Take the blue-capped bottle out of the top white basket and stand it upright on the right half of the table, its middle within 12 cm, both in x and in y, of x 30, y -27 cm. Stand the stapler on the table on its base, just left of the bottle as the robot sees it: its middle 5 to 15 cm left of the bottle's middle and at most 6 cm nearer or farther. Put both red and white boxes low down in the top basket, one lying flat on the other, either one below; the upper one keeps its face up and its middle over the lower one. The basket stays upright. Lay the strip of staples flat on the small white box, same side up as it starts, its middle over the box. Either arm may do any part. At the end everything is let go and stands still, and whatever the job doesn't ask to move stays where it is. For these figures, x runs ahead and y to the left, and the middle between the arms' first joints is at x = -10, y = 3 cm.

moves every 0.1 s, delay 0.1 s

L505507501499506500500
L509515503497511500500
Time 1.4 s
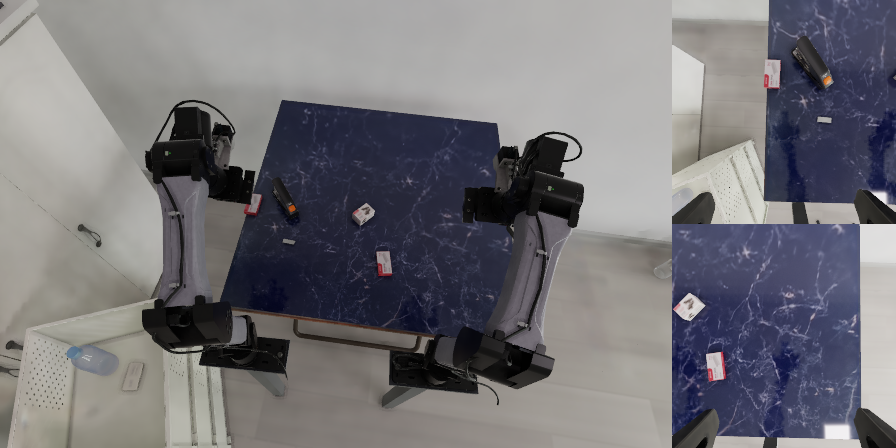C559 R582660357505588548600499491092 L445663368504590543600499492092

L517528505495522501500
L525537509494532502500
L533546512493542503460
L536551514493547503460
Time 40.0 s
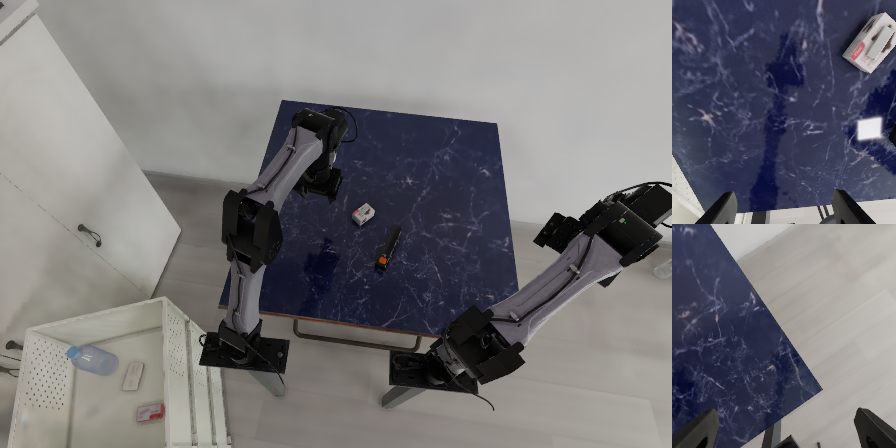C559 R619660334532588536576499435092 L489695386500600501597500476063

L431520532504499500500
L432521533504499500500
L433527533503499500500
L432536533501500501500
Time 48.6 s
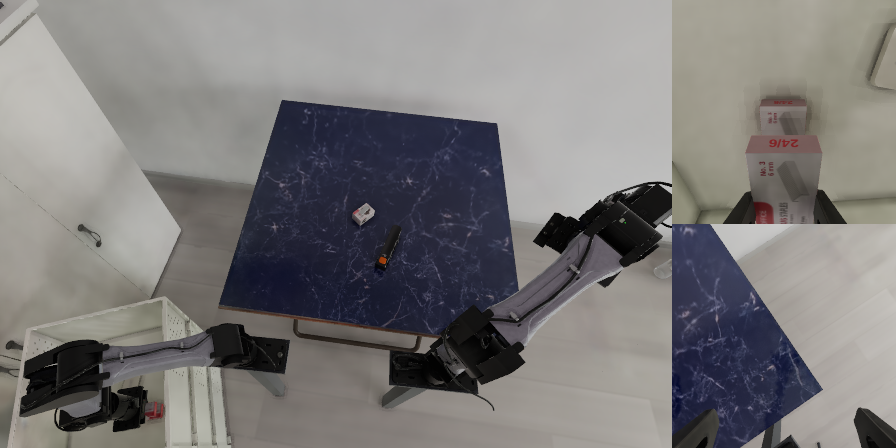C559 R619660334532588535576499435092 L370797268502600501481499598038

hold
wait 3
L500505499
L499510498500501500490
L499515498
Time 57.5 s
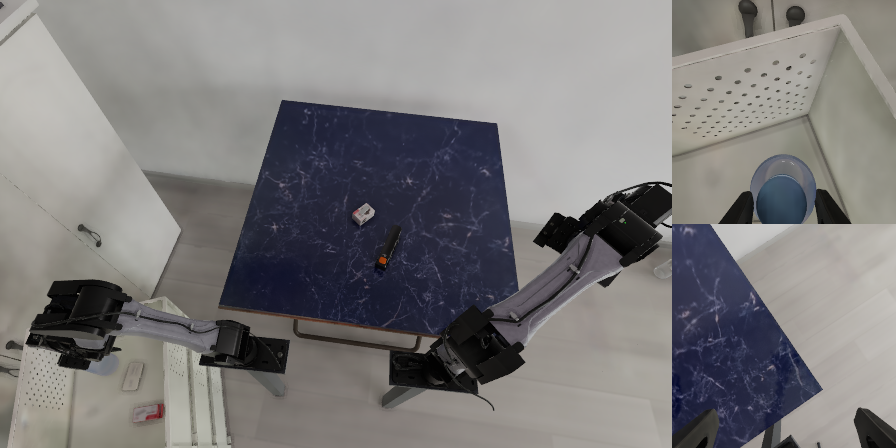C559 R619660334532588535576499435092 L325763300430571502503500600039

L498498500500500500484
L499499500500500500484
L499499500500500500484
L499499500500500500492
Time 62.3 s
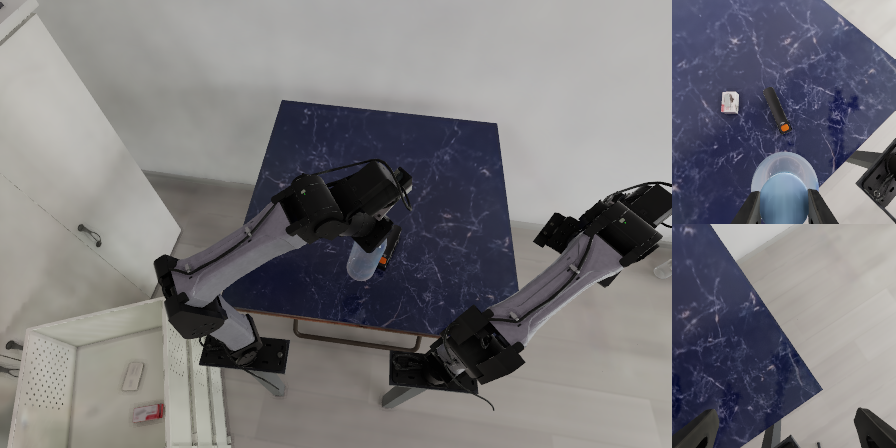C559 R619660334532588535576499435092 L528655345545580540564502424031

L586470518507517487490
L576481529507512487490
L565490536507508488490
L549503542506504489490
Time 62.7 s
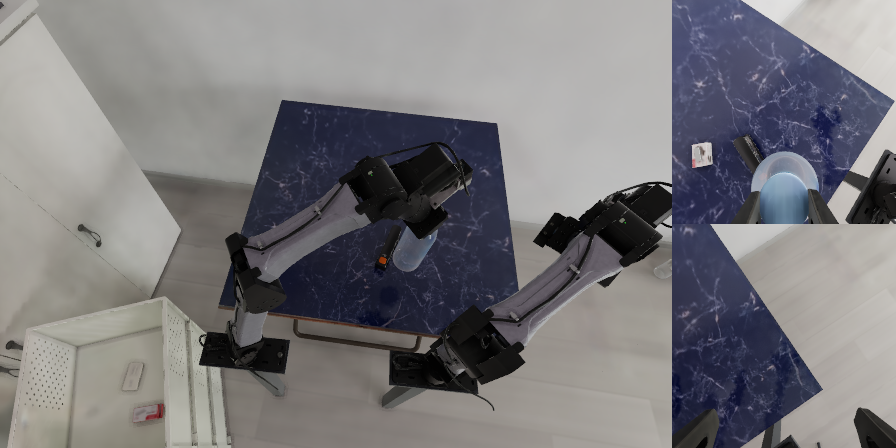C559 R619660334532588535576499435092 L554657351552579532552500415031

L539508549507499489490
L530512543508499488490
L525515533509500487490
L522515519508502487490
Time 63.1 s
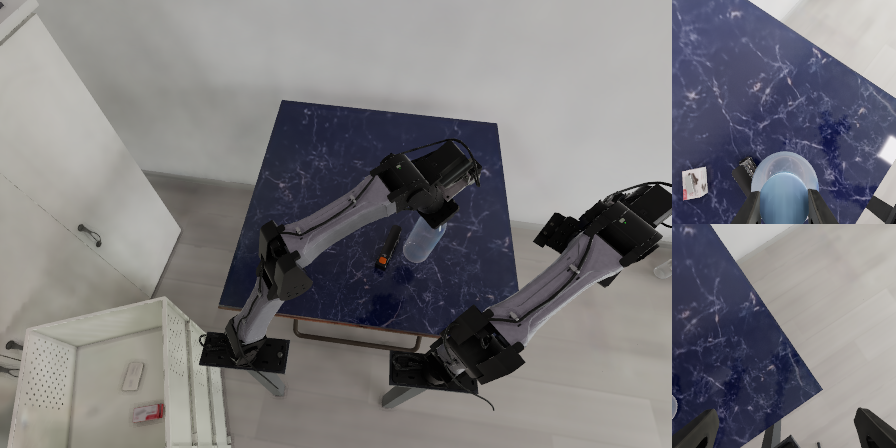C559 R619660334532588535576499435092 L562671364550581532553500415031

L519505509508502486490
L517483506510502483490
L516469506511502481490
L512469503509502485490
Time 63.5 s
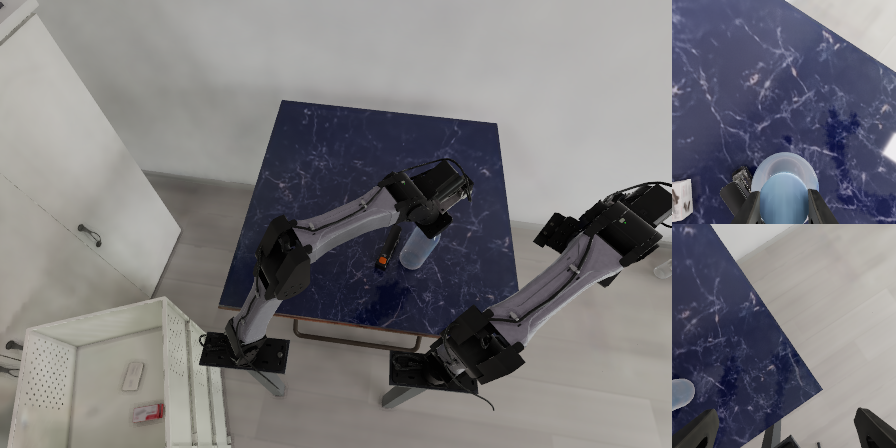C559 R619660334532588535576499435092 L565686367550581531553501415031

L510469502507501487490
L508470501506501489490
L508470501506501489490
L507469501506501489490
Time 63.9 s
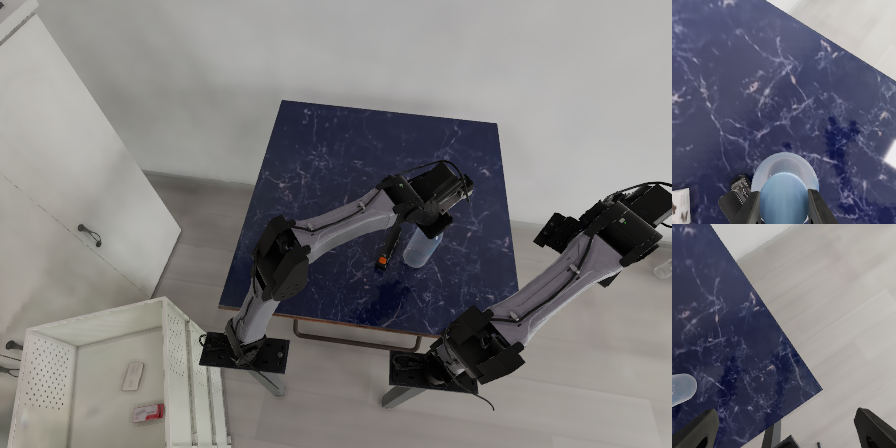C559 R619660334532588535576499435092 L565686367552579532552500415031

L507470501506501489490
L506470501506501490490
L506471501505501491490
L506472501505501492490
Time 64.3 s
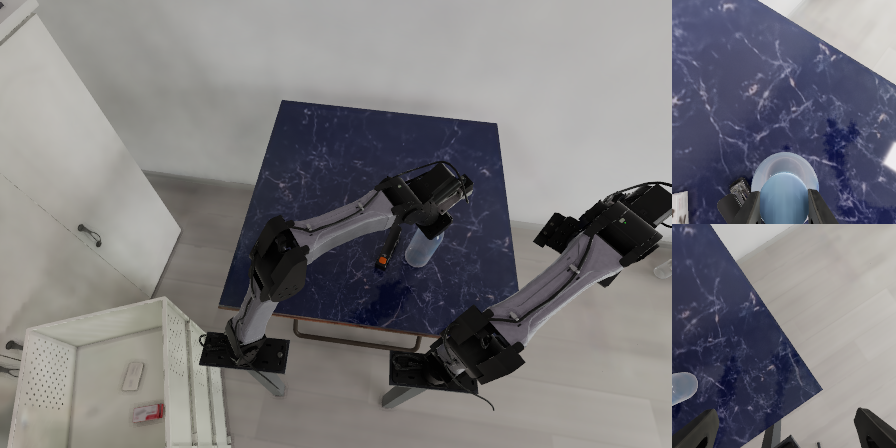C559 R619660334532588535576499435092 L566686367554577533552500415031

L505476501505500493490
L504483501503500495490
L503492501502500498490
L502500501
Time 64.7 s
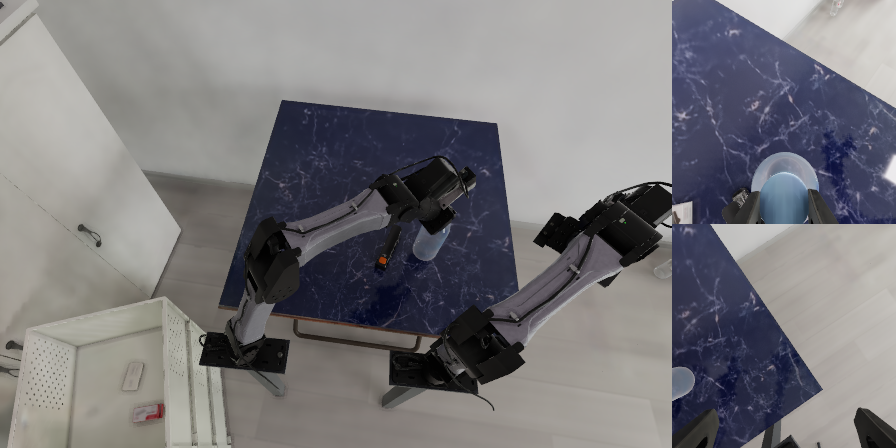C559 R619660334532588535576499435092 L567679368560572536552500414031

L501503501
L501503502
L500503502
L501503501
L501503501
L501503501
L500503502
L501503501
L501503501
L500505500
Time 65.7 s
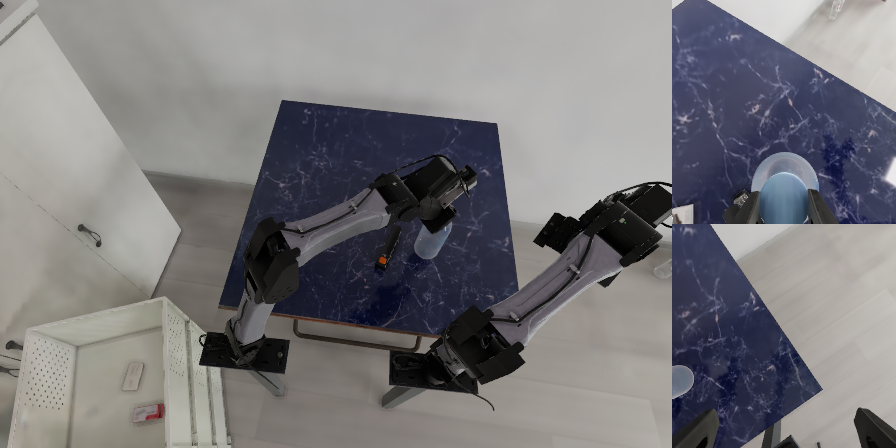C559 R619660334532588535576499435092 L567677368560571536551500414031

L500506500
L499508500
L499508500
L499507500
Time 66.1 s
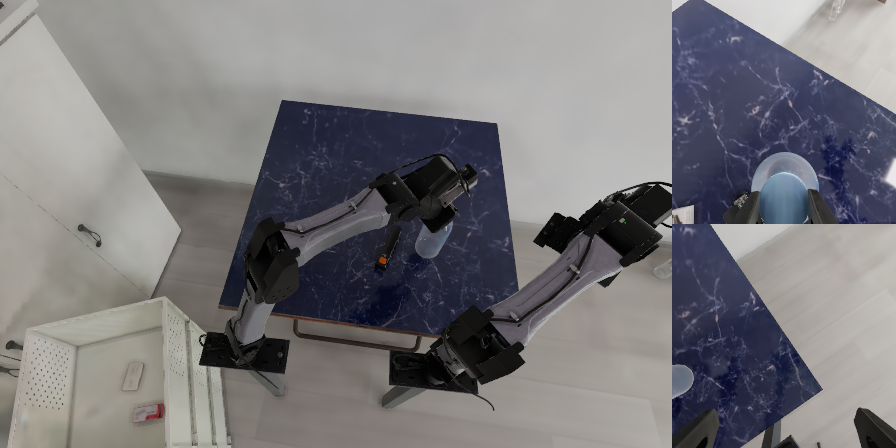C559 R619660334532588535576499435092 L567677368560571536551500414031

L500505500
L500503500
L499502500
hold
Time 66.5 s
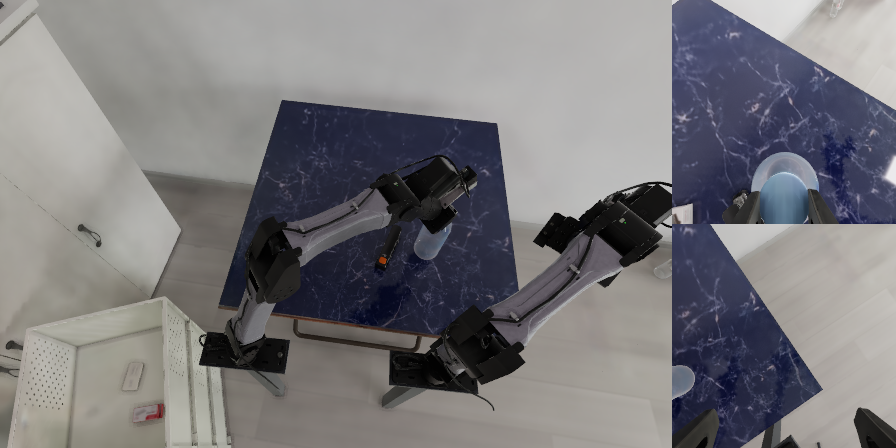C559 R619660334532588535576499435092 L567679368560572536551500414031

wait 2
L499506498
L499512496
L499517496
L499518497
L501509498501500497490
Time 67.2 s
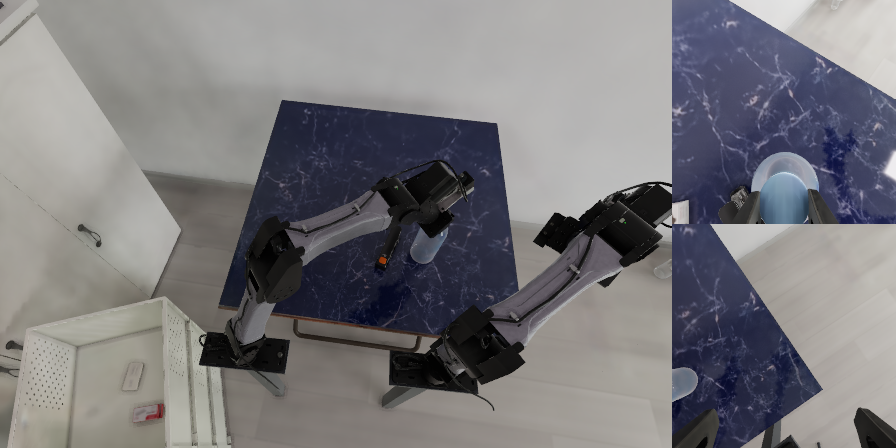C559 R619660334532588535576499435092 L566684367557575534552500414031

L503501499503500495490
L502500499502500496490
L500502497501500497490
L498502496
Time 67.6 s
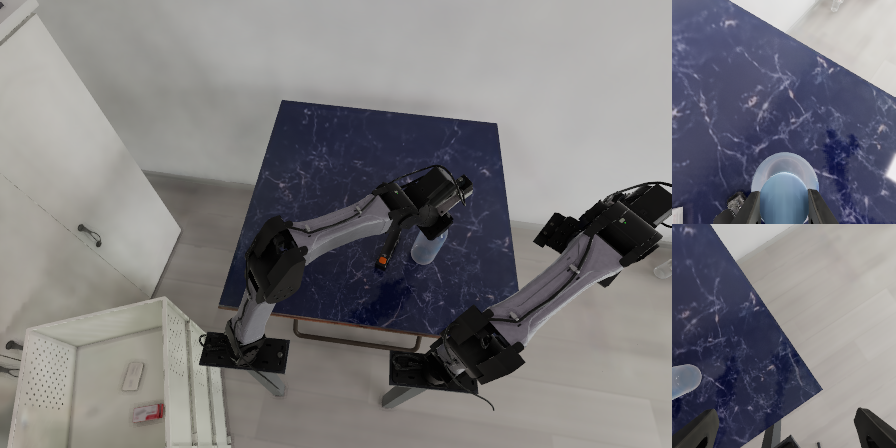C559 R619660334532588535576499435092 L568686368559573535551500414031

L497502495
L496501494
L495502494
L495502494
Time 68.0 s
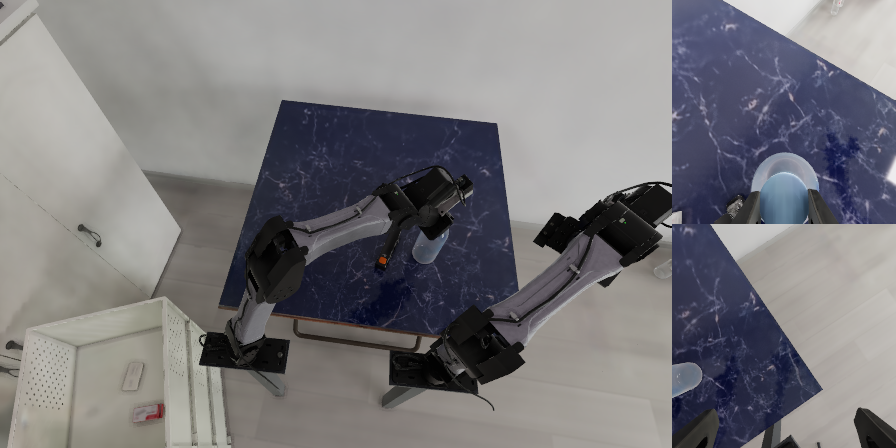C559 R619660334532588535576499435092 L568686369560572536551500414031

L495502494
L496502495
L497501495
L497501496
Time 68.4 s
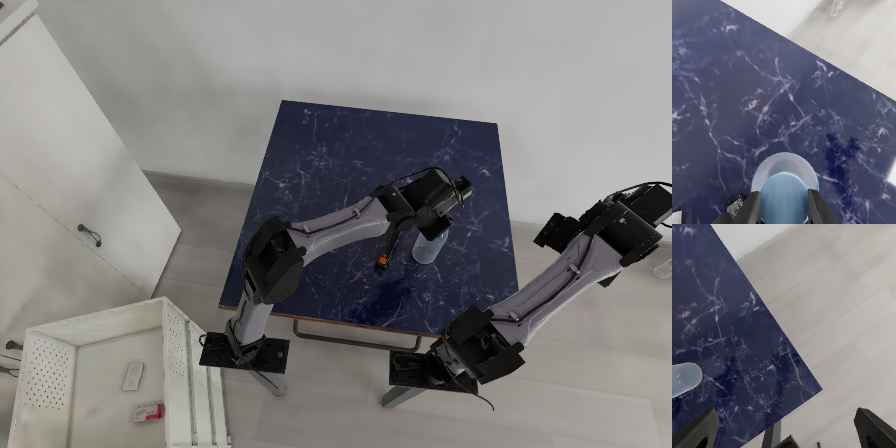C559 R619660334532588535576499435092 L568687368560571536551500414031

L498502496
L498501497
L498501498
L498502498
L498502499
L498501499
L498501499
L498501499
L498501499
L498501499
L498501499
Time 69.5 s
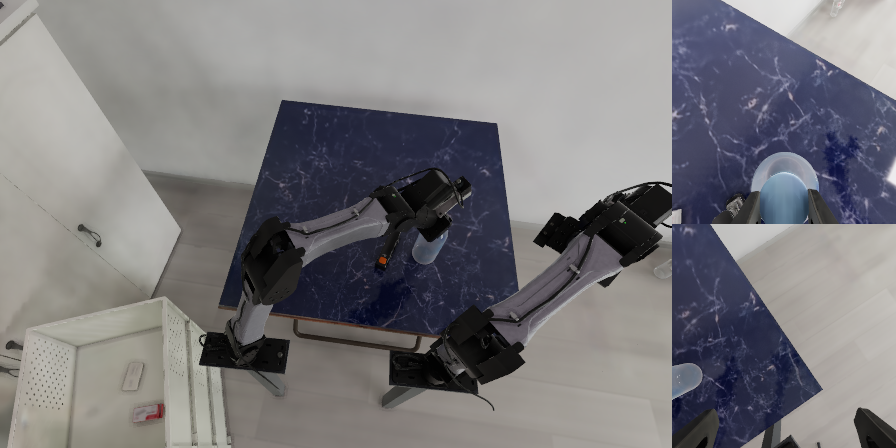C559 R619660334532588535576499435092 L567686368560571536551500414031

hold
hold
hold
hold
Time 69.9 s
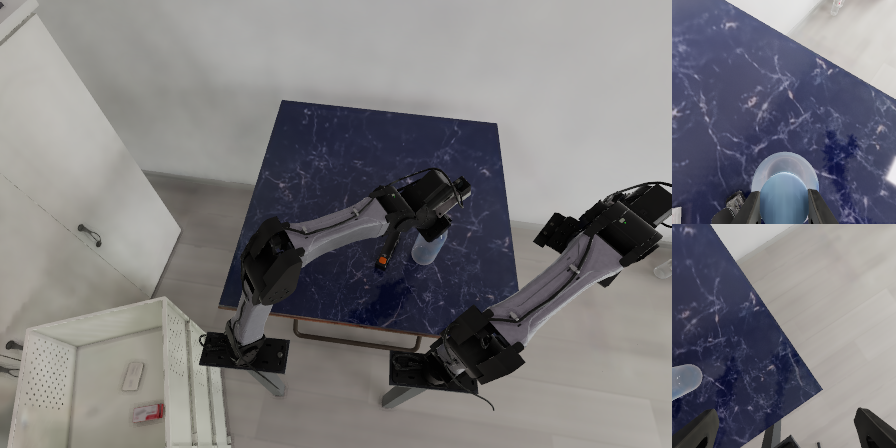C559 R619660334532588535576499435092 L567687367560572536552500414031

L500501500500500500535
L500501500500500500535
L500502500500500501521
L501507501
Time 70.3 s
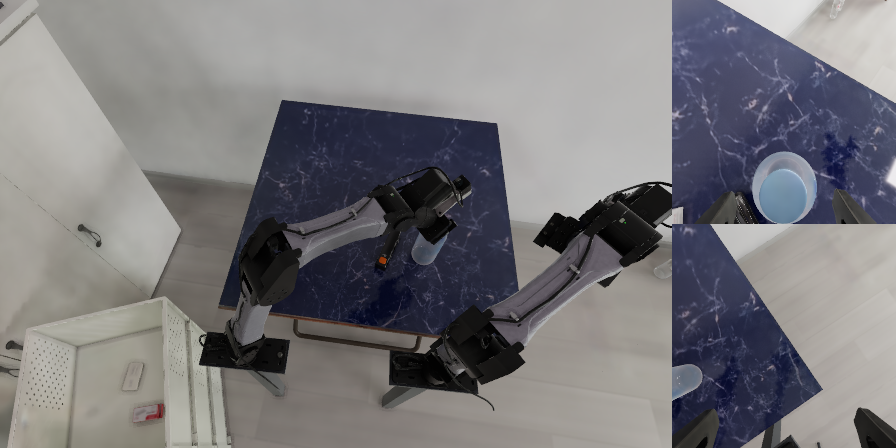C559 R619660334532588535576499435092 L567684367561570536552500414064

L501510502
L501510502
L497502499
L493493496
L485476492
L479458488
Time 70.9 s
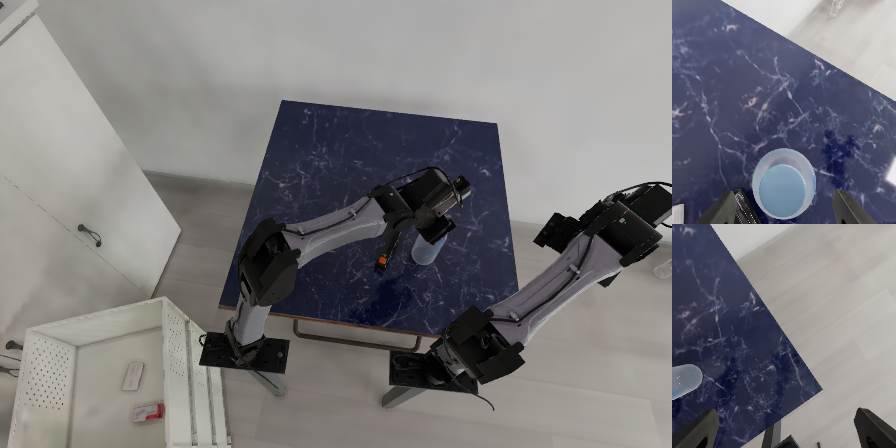C559 R619660334532588535576499435092 L566685366560572536552500414064

L473438484
L468425481
L468432481
L469448483
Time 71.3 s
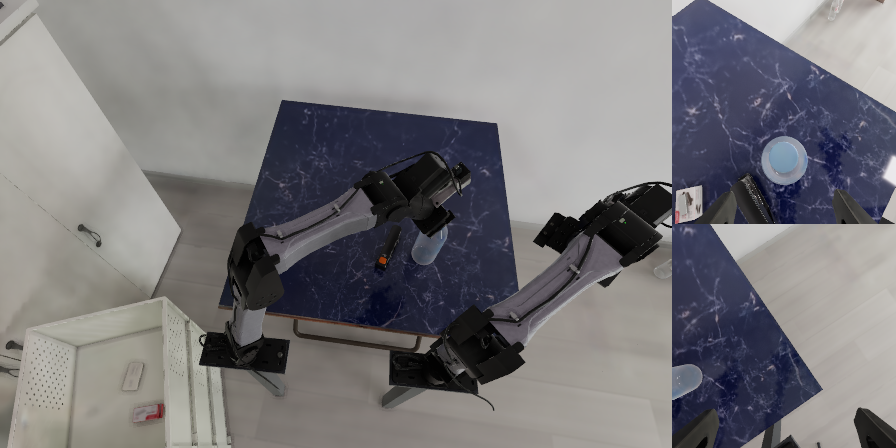C559 R619660334532588535576499435092 L560667363561570537552500414064

L473469485498500504500
L477482488497500505500
L483492492498500505500
L488496495499500503500
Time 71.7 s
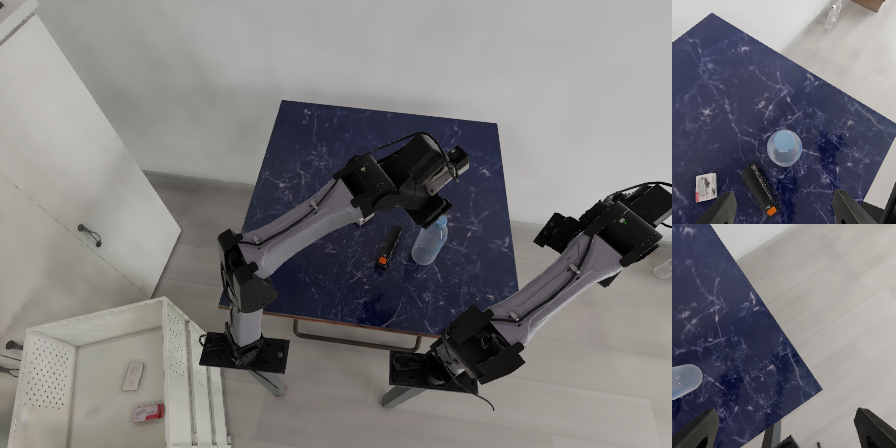C559 R619660334532588535576499435092 L554654359562570537552500414064

L492499498
L494497498
L495497499
L495496499
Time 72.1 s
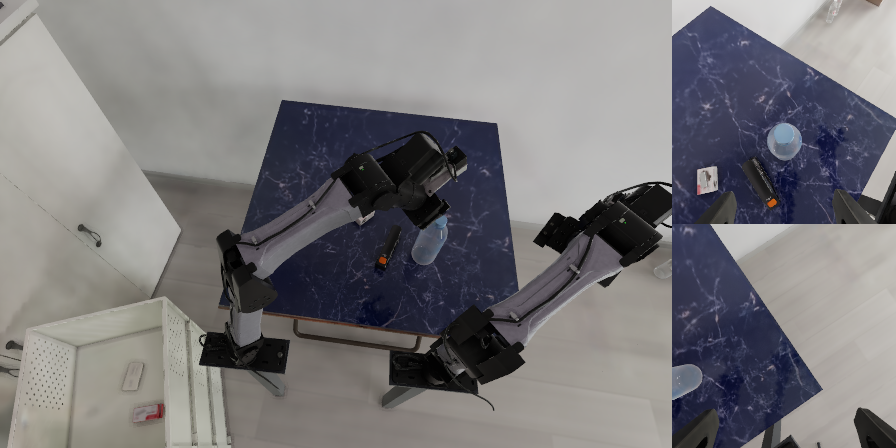C559 R619660334532588535576499435092 L553655359560571536552500414064

L496496499
L497495500
L498495500
L499496500
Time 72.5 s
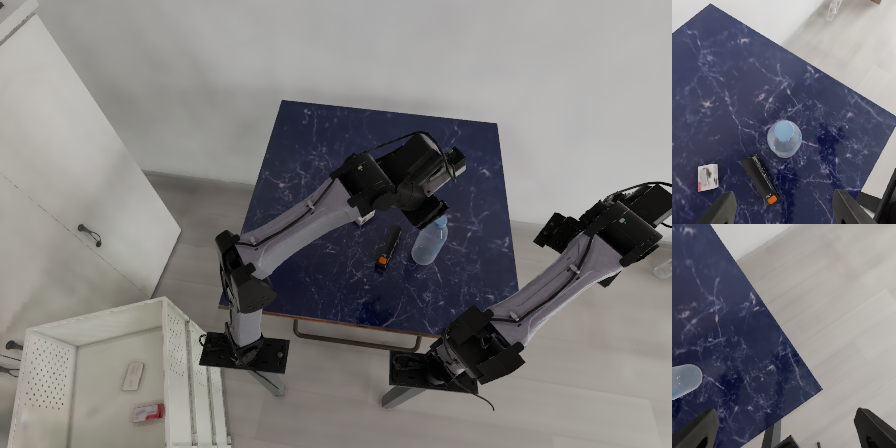C559 R619660334532588535576499435092 L552655358560572536552500414064

L500497500
L500498501
L500498501
hold
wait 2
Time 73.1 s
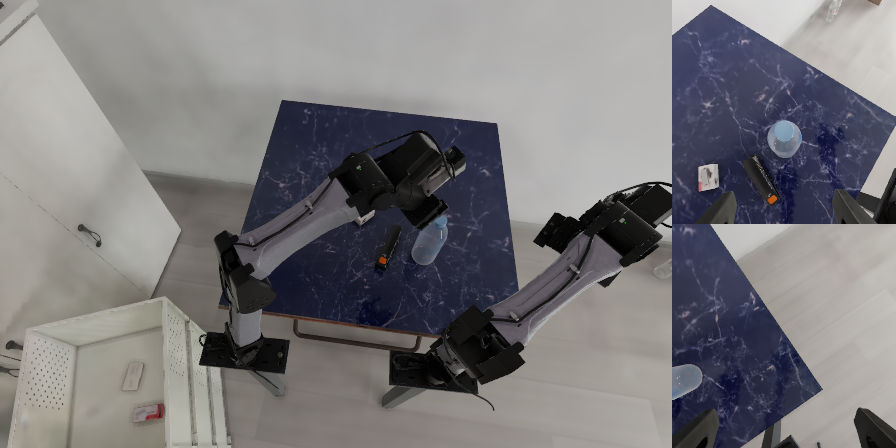C559 R619660334532588535576499435092 L552654358560571536552500414064

hold
hold
hold
hold
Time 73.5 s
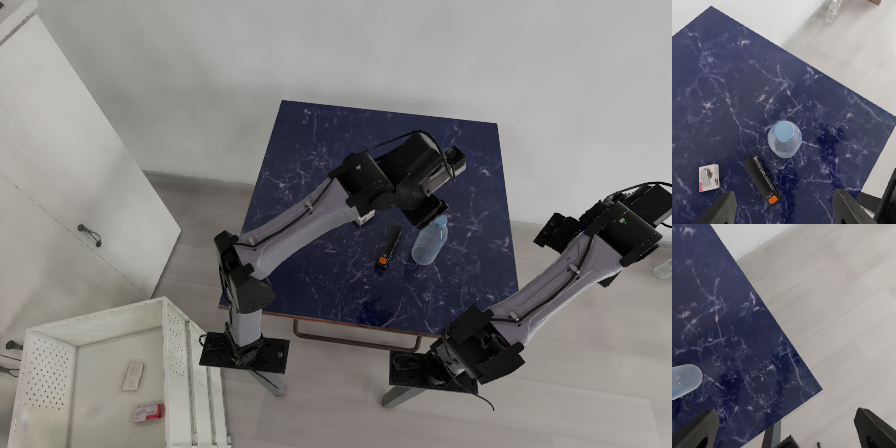C559 R619660334532588535576499435092 L552654358560571536551500414064

hold
hold
hold
hold
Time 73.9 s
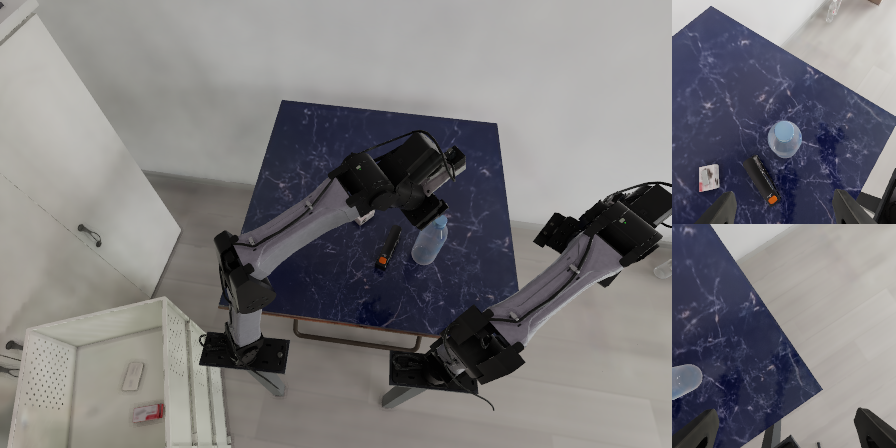C559 R619660334532588535576499435092 L552654358560571536551500414064

done
